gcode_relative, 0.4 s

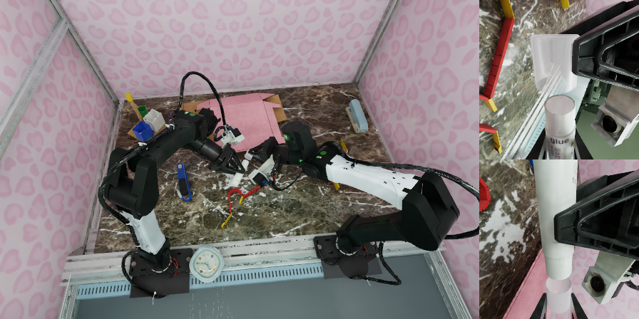R 274 -24 178, 44 74 -50, 26 43 86, 23. L 217 25 173, -43 -75 -51, -25 -44 86, 23. Camera -164 39 869, 52 -2 -85, -8 -100 -3

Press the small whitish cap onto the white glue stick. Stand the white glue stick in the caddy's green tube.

T1 G91 G1 X-10.7 Y4.6 Z0.7 A0.0 B0.0 C0.0 S0.0
T2 G91 G1 X0.0 Y0.0 Z0.0 A0.0 B0.0 C0.0 S0.0
